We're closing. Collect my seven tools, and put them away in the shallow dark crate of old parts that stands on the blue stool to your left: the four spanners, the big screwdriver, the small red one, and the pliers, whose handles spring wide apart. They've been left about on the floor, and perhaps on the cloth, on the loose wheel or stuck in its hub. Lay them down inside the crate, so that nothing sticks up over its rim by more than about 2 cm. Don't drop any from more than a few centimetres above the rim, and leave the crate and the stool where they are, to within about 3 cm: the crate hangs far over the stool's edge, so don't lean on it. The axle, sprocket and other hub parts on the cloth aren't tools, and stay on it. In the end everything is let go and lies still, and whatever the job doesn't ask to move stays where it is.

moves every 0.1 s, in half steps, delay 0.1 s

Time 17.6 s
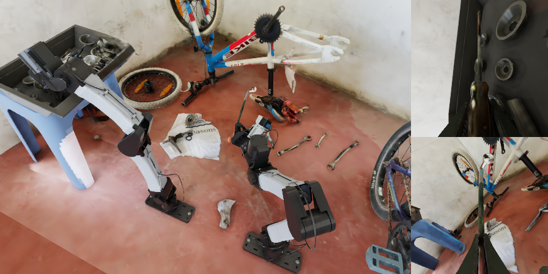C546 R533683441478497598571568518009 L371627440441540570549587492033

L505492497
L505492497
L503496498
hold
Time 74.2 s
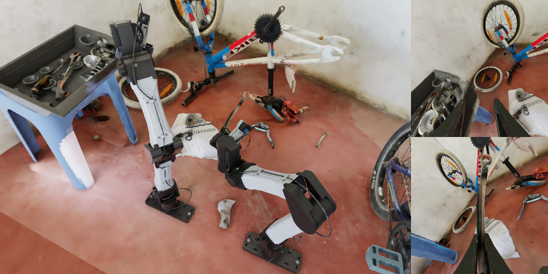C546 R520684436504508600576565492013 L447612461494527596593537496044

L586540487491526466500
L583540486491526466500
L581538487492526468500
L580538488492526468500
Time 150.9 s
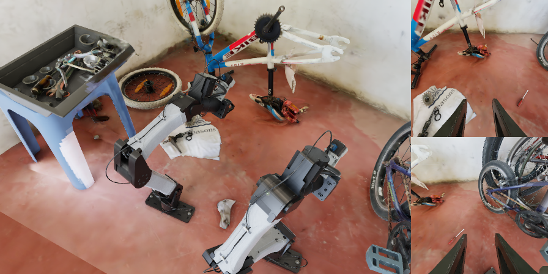C546 R586652360576539552557500418045 L527670450565552556566497425040

L559578471494526513500
L558578469494526513500
L559578466493526511500
L557578463493526511500
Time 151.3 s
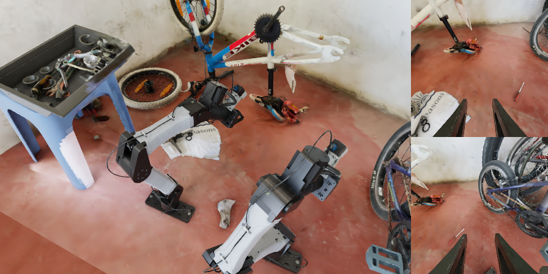C546 R586652360576539552557500418045 L535679446568555548558499418040

L556578461493526511500
L555580459493526511500
L555580459493526511500
L552582459494526513500
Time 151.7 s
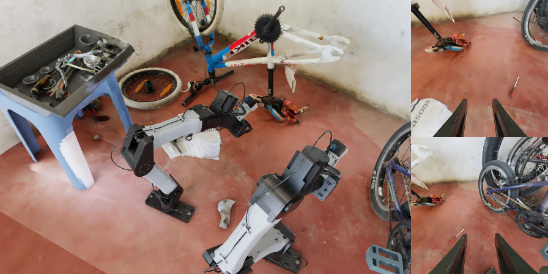C546 R586652360576539552557500418045 L544689441571559538547500412040

L551582457494526513500
L549582453495526510500
L547582455495526510500
L545582451493526511500
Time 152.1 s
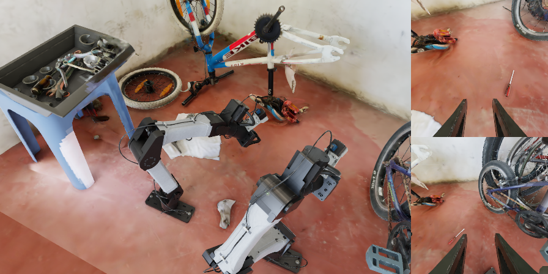C546 R586652360576539552557500418045 L553699435573563528536501407040

L543582452494526513500
L542582450493526511500
L541584449495526510500
L540586447495526510500
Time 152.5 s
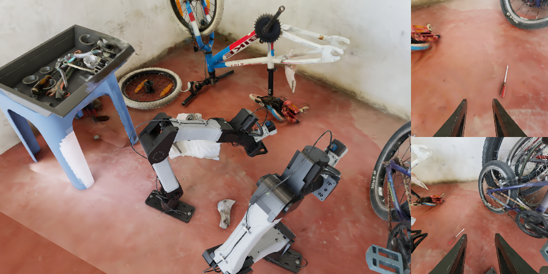C546 R586652360576539552557500418045 L562709429573566518524501403040

L537586446495526510500
L535586446495526510500
L532586445495526510500
L519564458496518509500
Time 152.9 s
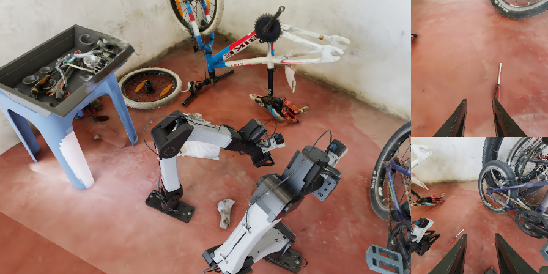C546 R586652360576539552557500418045 L570722422572569508511501401040

L514560461495518508500
L515554463496516505500
L515560460495516508500
L505552466495514508500
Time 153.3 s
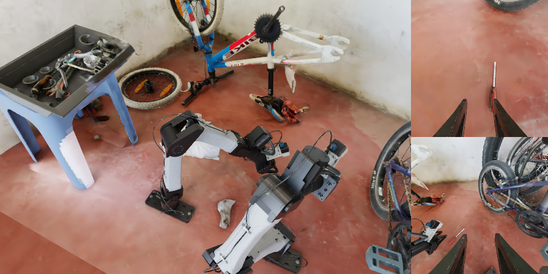C546 R586652360576539552557500418045 L573727418571570504505501400040

L504542472496512505500
L505536474497510502500
L504542472496512505500
L499544472495510508500
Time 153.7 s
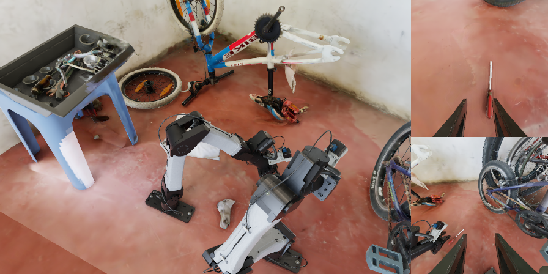C546 R586652360576539552557500418045 L576731415571570501501501400040

L499540475496510505500
L501534476498510504500
L499534475496510505500
L499538475496508505500
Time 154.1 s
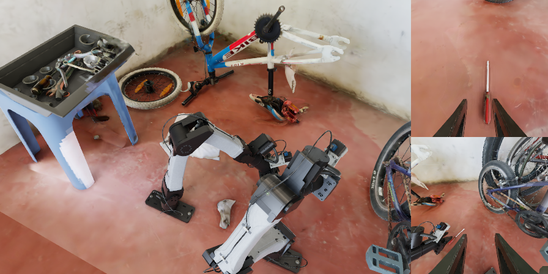C546 R586652360576539552557500418045 L577734414571571499498501400040

L497530480496508505500
L494526483496506505500
L492524484496506505500
L492522486496504505500
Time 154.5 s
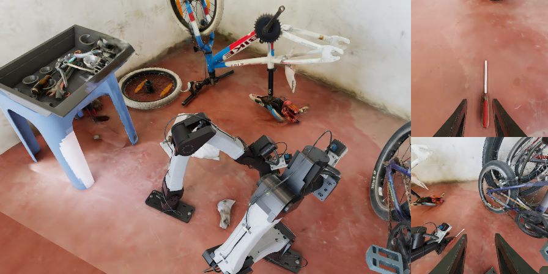C546 R586652360576539552557500418045 L578735413571570498496501400040

L492524486496504505500
L491524485496504505500
L492520486496504505500
L496512490
L500504496
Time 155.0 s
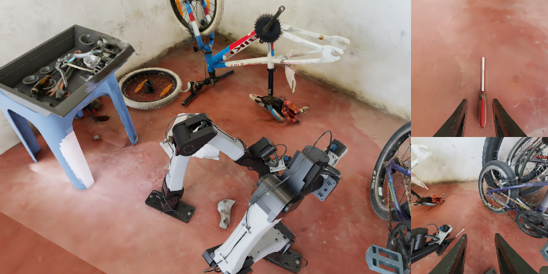C546 R586652360576539552557500418045 L577737411569572496495499400040

hold
hold
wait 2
L492514498500502500500
L488524496500506500500
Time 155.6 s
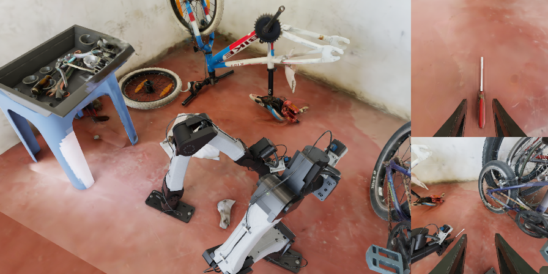C546 R586652360576539552557500418045 L577738411570572495494499400040

L488524496
L493522500
L499516503
L499518506
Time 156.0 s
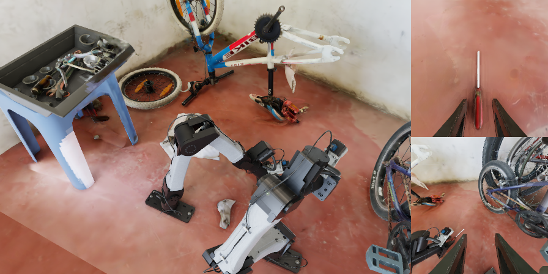C546 R586652360576539552557500418045 L575742409569572493491499400040

L499512506
L499512506
L500510507
L499516506
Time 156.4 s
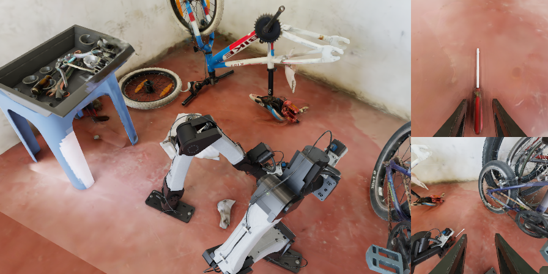C546 R586652360576539552557500418045 L575744409569572493491499400040

L499516506
L499510506
L497504507
L497504507
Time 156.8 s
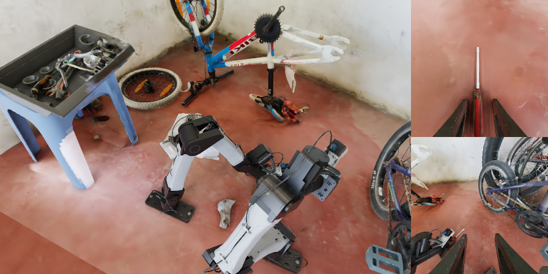C546 R586652360576539552557500418045 L575746409570571493491499400040

L497504507
L496504505
L498504504
L497504502
L497504502
L497504502
L497504502
L497504502
L497504502
L498504501
L498504501
L498504501
L498504501
L498504501
L498504501
L498504501
L498504501
L498504501
L498502501501500502460
L499500503501500502460
L497500499499500503486
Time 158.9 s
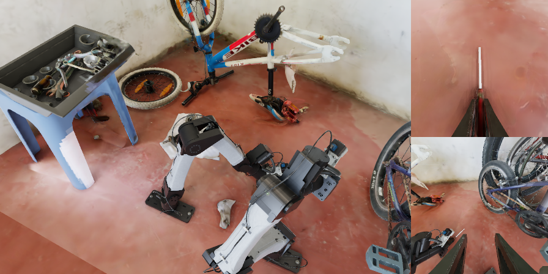C546 R586652360576539552557500418045 L576746410570571493491499400014

L498500497500500500487
L499500498500500500487
L498500497499500503487
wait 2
L478464518505494504490
L459428540510490508490
L443394556516484507490
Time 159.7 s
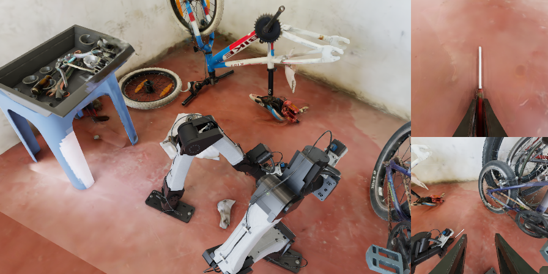C546 R586652360575539552557500418045 L573746410567574493492498400014

L452364567524484497490
L463346570530484488490
L466338568531486486490
L493366554528492480490
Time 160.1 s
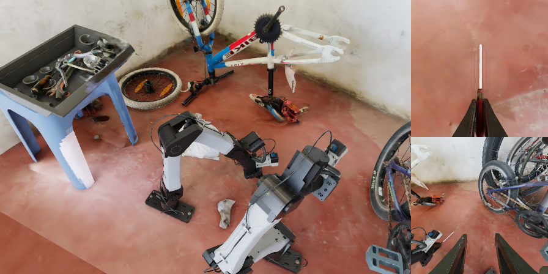C546 R586652360575539552557500418045 L556734419556583504503503400014

L493362554528490480490
L476362552528488485490
L461344562531486486490
L486358553530490479490
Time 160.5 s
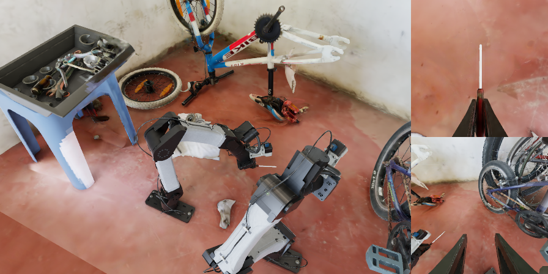C546 R586652360575539552557500418045 L550725424553584511508509401014

L482358551530490479490
L466364547528490485490
L449348555533486485490
L475362544531492481490
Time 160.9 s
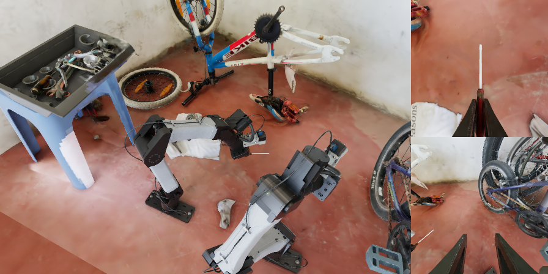C546 R586652360575539552557500418045 L542714430551583521514516402014

L470364542532490483490
L454368540530488488490
L437354546533484489490
L461366536532490483490
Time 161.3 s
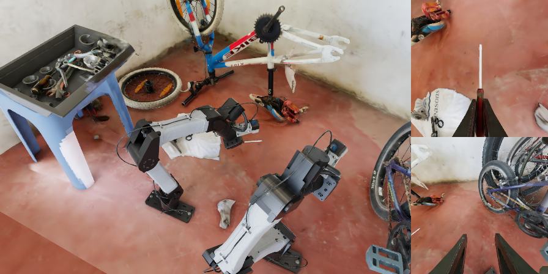C546 R586652360575539552557500418045 L534703436548582531521524405014

L458366535533490485490
L443372533531490490490
L429358537534486491490
L422346534539484490490
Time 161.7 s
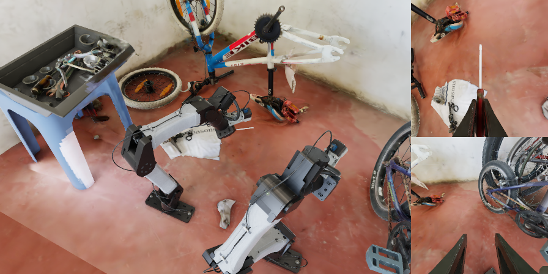C546 R586652360575539552557500418045 L524690443544579543528533410014

L419346529539484490490
L416352524538484493490
L413356518539484495490
L411358512540484496490
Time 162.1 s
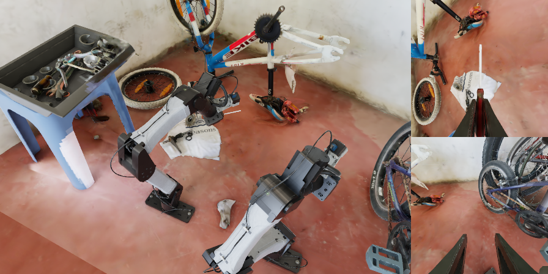C546 R586652360575539552557500418045 L511675448538574555537543417014

L409360509538482498490
L406362504539482499490
L406364499538482500490
L404370493539480502490
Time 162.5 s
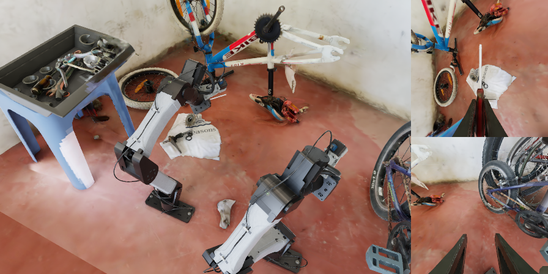C546 R586652360575539552557500418045 L497660452529568567544553427014

L407370489540480504490
L406376485537478507490
L406376480537478507490
L407380479537476510490
